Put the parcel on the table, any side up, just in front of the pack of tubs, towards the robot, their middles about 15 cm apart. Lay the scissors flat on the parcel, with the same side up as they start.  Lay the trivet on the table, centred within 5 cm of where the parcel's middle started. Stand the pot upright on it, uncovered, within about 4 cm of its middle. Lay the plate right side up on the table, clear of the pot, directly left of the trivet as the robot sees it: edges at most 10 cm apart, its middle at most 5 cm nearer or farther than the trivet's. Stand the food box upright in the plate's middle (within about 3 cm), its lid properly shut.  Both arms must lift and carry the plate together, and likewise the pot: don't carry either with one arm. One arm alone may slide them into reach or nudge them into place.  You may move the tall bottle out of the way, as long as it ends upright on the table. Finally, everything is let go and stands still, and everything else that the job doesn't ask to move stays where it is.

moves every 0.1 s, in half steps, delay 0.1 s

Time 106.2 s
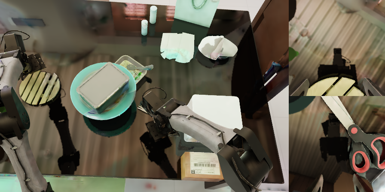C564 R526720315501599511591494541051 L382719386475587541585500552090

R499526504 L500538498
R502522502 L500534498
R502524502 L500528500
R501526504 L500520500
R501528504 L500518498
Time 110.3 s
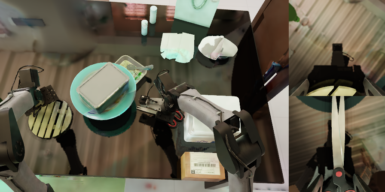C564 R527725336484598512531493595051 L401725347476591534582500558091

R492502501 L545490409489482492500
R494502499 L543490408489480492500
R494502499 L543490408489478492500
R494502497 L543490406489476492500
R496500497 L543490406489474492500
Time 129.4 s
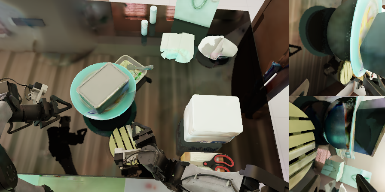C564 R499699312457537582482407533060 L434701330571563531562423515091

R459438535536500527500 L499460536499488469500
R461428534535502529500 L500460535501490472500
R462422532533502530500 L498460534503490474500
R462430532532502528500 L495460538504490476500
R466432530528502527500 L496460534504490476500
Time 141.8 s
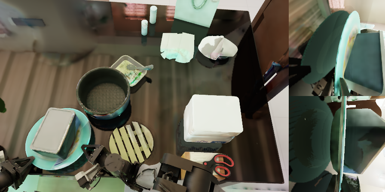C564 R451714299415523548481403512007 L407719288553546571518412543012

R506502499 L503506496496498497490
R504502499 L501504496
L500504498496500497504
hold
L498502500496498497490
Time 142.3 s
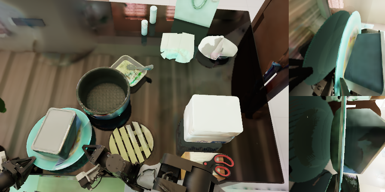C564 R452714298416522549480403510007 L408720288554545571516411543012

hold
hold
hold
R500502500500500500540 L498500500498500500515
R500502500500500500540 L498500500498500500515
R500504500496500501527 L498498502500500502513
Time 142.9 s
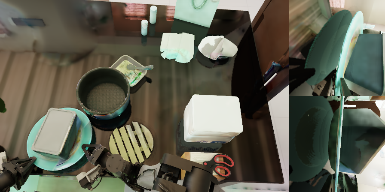C564 R453715298416523549478403506045 L408721287554548569514414549026

R496498501493500505500 L499490506508502503500
R496496501493500505500 L501486506511502504500
R496496501493500505500 L499486506511502504500
R507494495493500505500 L492480497509502504500
R519492487493500505500 L484474487509502504500
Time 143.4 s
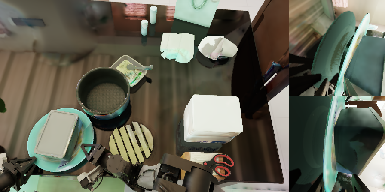C564 R453715298416523549478403508046 L407721287554548569516414548026

R528488481 L480470478506500501500
R532474479 L481468470
R526454489496500497500 L486464475500510500500
R516434501496502491500 L487458483497518504500
R507414516491502480500 L481448493496526509500
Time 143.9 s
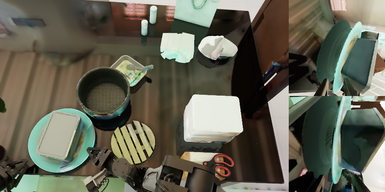C564 R458715295416526548476404510046 L400717284552549570521413545026

R508420524488500467500 L478438498493530515500
R512438533485500457500 L486430510493534519500
R525454541485500450500 L495426517492536521500
R545480541481498448500 L515432527493534517500
R557494535477494447500 L528440534491530515500
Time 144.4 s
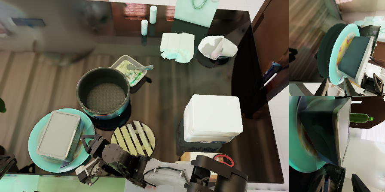C564 R458698303423540550463408516046 L393706288555559559543419541026

R564498530474492453500 L542448540494528513500
R564490528473490457500 L543452542496528513500
R567484524474490463500 L543458544498526514500
R567480522475488467500 L540460546499524514500
R569480521475488469500 L542464548499520514500
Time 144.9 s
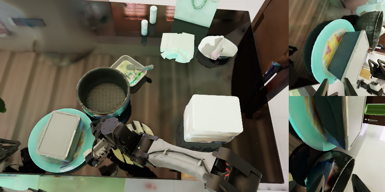C564 R468696315436563544444422528046 L402698299561566544560425529026

R569478521475488471500 L540464550501518514500
R567476520475488471500 L539468552501516514500
R568480518473488471500 L534470557505514517500
R566490516471488470500 L532472561507514518500
R566506516470488466500 L529472562509514520500
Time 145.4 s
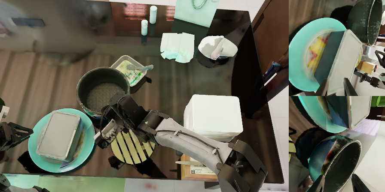C564 R477689325442571540437430534046 L412694307564569535567428520026

R566530516466486463500 L529472566509514520500
R568544516465486459500 L529474566510514522500
R566550516463486459500 L528476568512516523500
R564548516463486459500 L526478570512516523500
R561546513463486459500 L526480572512516523500
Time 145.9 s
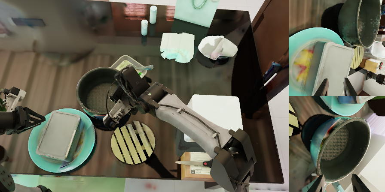C564 R484689339454583532427444539046 L421690318562574527575434508026

R561548509461486456500 L525486574512516523500
R553544485464488465500 L525498576510514524500
R550540462467488472500 L523504577510512526500
R547536443469490478500 L522506581513510531500
R535524451477492484500 L520506583516510533500
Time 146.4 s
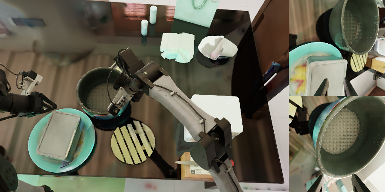C564 R489692345465591523419459541046 L429688329556580522583444494026

R526520460480492488500 L519510587518510534500
R523518463481494491500 L516512590518512534500
R520516467481494493500 L514516594520512536500
R519512473485496493500 L514516594522512536500
R516510480489498494500 L503512574519506528500
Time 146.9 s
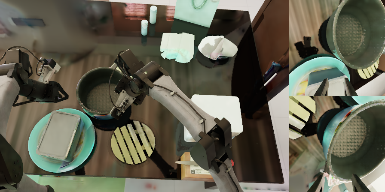C564 R490694341467593517417463541046 L437691340544588520589460480026

R512508490492500497500 L501508571518506526500
R505504495 L500506569518506526500
L505506572518506524500
L505506560517506519500
L500504555515504517500
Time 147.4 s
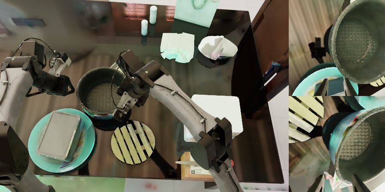C564 R492695340469594514416466542046 L440693348534592521592472472026

L498502555517504517500
L501500553518504515500
L503502551518504515500
L503502551516504513500
L503502553516506513500
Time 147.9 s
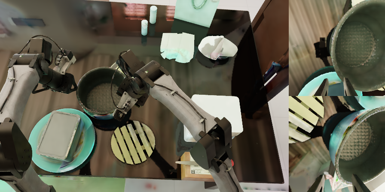C564 R492695340469594514416466542046 L441694350530593522593478470026

L503500553516506513500
L500498547516504511500
L497498540515502509500
L496496536515502507500
L496496536515502507500
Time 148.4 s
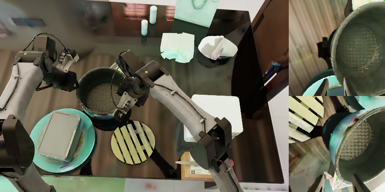C564 R492695340469594514416466542046 L441695353527594522593480468026

L496496536515502507500
L496496536513502506500
L498496532511502504500
L500498524509502504500
L500498512
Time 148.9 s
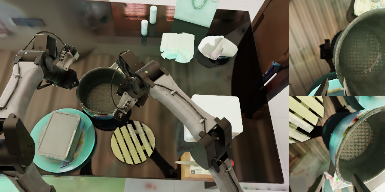C564 R492695340469594514416466542046 L441694357525593527593485466026

L499500504
hold
hold
L501502496
L501502496
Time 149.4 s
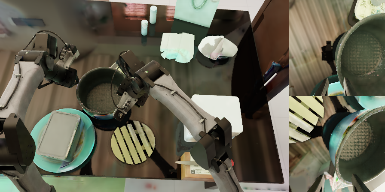C564 R492695340469594514416466542046 L441694358525593529593486465026

L501502496
L501502496
L501502496
L501502496
L501502496
R500508500500500500506 L504512499498498500515
R498518500500500498506 L508522503498498500515
R496526499 L511532506498498500508
R496534499 L510538510
R496538499 L510542512
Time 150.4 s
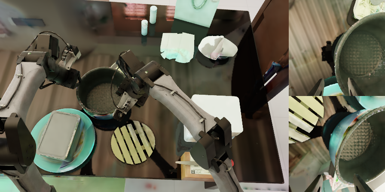C564 R492697340469594513416467542052 L443697358525593528592486464041

R494538499 L510542514
R494532501 L510540514
R493524503 L508536512
R493518503 L506532511
R493510503 L503524509
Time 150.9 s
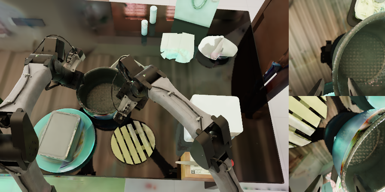C564 R492702340470594513416467543052 L444702360525593528592486464041

R496514499 L503522509
R496516497 L503524507
R496520497 L505528505
R494514497 L505530505
R494508499 L504526503
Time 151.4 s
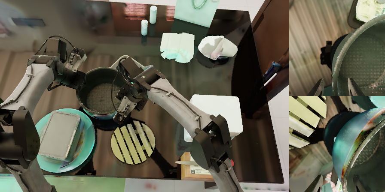C564 R491704340470594513416467543052 L445704361525593529592486464041

R496508497 L500520502
R497508495 L498514500
R497508495 L498514500
R497508493 L498514500
R499502496 L498514500
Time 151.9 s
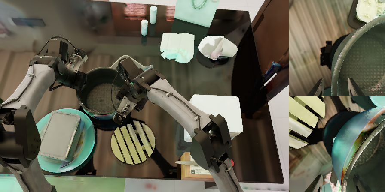C564 R491706340469594513416467543052 L445705361525592529592486464041

L498512500
R502492502 L500508500
R501490504
R502490502
R502490500
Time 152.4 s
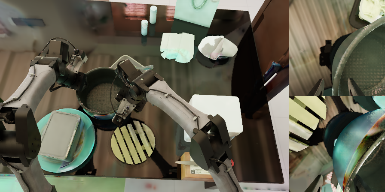C564 R491707339470595513416467543052 L445707361524593528593486466041

R500490500
R500490500
R500490500
R500490500
R493490505502500502460 L500500500500502500460
R486490510502500502460 L500500500500502500460
R486490510502500502467 L500500500500502500480
R499502504498500498488
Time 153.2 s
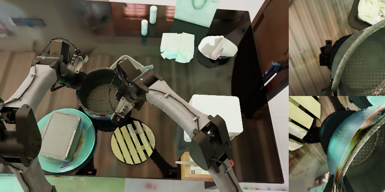C564 R489705340469594515416466542010 L446707361524593528593486465004

R497508504498500500491 L496500497
R497508506498500500491
R497508506498500500491
R497506506
R497496504 L498486498
R498486502499500504491 L498474498
R498474502 L501462496500500502496
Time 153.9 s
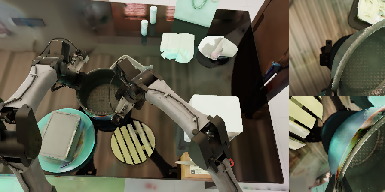C564 R490705340470594515416467542009 L446707361524593528593486465004

R496464499501500506492 L502450498
R498456498503500509492 L505438497504498503496
R500450498504498509492 L507430497505498505496
R513448484505500507492 L521428487508500503496
R526440470507502507492 L533424475508502499496
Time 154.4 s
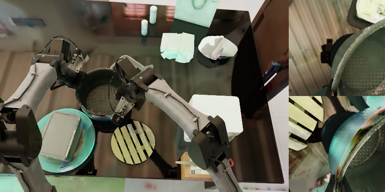C564 R490704339470595512416468544009 L446705360522594526593488464004

R539436454509504506492 L545422463509502497496
R542430449511504506492 L549418456511502496496
R539430452515504507492 L548418450513500494496
R539436454517504507492 L543422451513500494496
R537446454517506509492 L543430451513502496496
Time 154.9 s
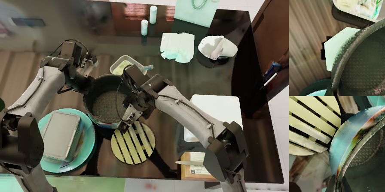C564 R499700327472595510418471550009 L457702351523595521590487459004

R537450454517506509492 L545436453513504496496
R533456451515506507492 L541442453513504494496
R529460450517506507492 L539446450513504494496
R529464450517506507492 L539450452515504495496
R531466451517508507492 L541452453515504495496
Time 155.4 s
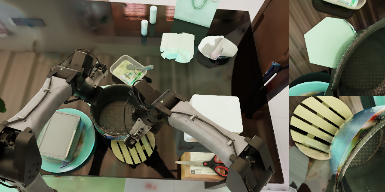C564 R506699313473596510421471555009 L466701340525595519588486454004

R529468452519508506492 L541454453516504493496
R527470452519508506492 L537456454516504493496
R525472452519506506492 L535456451516504493496
R525472452517506505492 L535458451513502494496
R523476451517506505492 L535462451513502494496
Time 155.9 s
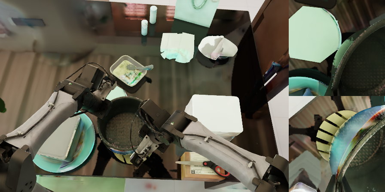C564 R513698299474596512424472559009 L473701328527595517585485449004

R520478457517506505492 L530464457513502494496
R516480470517504505492 L522466469513500494496
R511488484519502506492 L516474480513498494496
R507496495519502506492 L512480488513498494496
R504496501519500506492 L509480494513496494496
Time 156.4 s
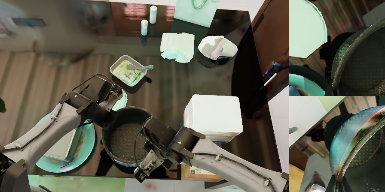C564 R516700290476596513426473562009 L478703320528595516583485446004

R503496509519500506492 L504480501513496494496
R500496512517498507492 L502484502511496494496
R499500514515498507492 L502488502511496496496
R498502512513498506492 L500492500509496496496
R496504509511498508492 L498496498505496497496
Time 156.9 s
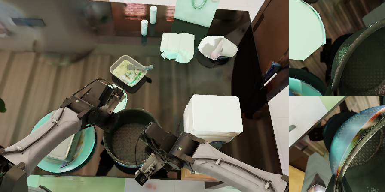C564 R517702290477596517426471561009 L479704321529593520583486445004

R495508507509498508492 L497500495503496496496
R495508505508498510492 L497502493
R493506503506498509492 L496500491
R493506503506498509492 L496500491
R493506503505498507492 L496500491
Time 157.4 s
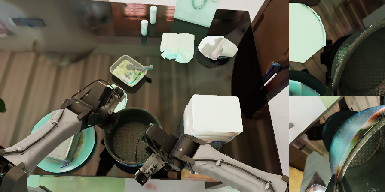C564 R517702291477595519426470560009 L479704321530593522582486445004

R493506503505498507492 L496500491
R493506503505498507492 L496500491
R493506503505498507492 L496500491
R495506503503498505492 L497500491
R495506503 L497500491
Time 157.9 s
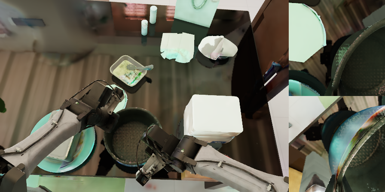C564 R517702291475595520426468560009 L479704321530593522583486445004

R495506503 L497500491
R494506501 L497500491
R494506501 L497500491
R493506503 L497500491
R495506503 L497500491
R495506503502498502538 L497500491500496500536
R494506501502498502538 L497500491500496500536
R496504501500498502527 L499496496500498500525
L503484507
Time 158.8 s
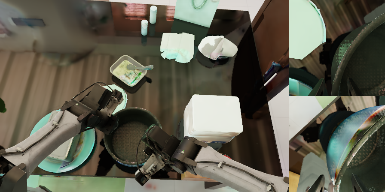C564 R516703291472593522427464559046 L478707319529594520584486447039

R505502495 L505482507507500497500
R505502493 L505482507507500497500
R505502493 L505482507507500497500
R510488490 L495466503
R515472486 L490454498
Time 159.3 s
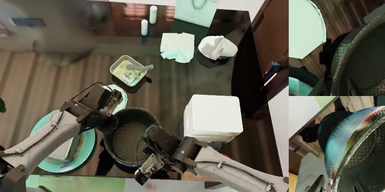C564 R516703291472594522427465558046 L478704319530593522584486447039

R517456483 L485442491
R517438485 L482438487
R517430485 L475442483
R519432483 L471446481495502503500
R519454485 L475458481495502505500
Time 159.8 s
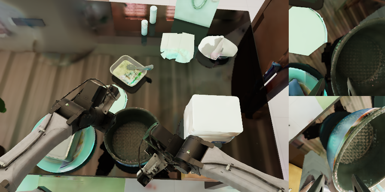C564 R518694290472593522427464558046 L476692318531592525584486448039

R516470489 L481470482495504503500
R512482490 L484482485493504503500
R507482493 L486484487495504503500
R505482495 L488482490
R503480496 L490478490
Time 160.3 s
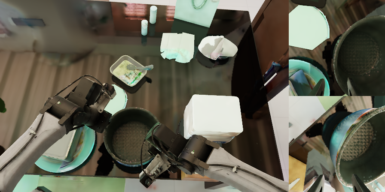C564 R520693289474594521426466559046 L474689316530593523584486448039

R500482498 L491482492
R500486498 L494486497
R500494498 L496492497
L496494499
L496496499
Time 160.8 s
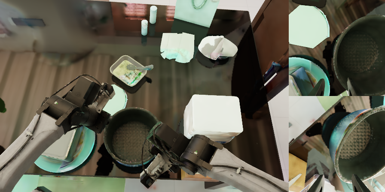C564 R520691288473594521426466558046 L473687315529593523584486448039

L498494500
L498496500
hold
hold
hold
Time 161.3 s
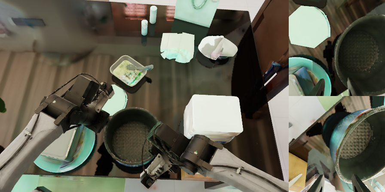C564 R520691288473594521426466558046 L472686315529593523584487447039

hold
hold
hold
hold
hold
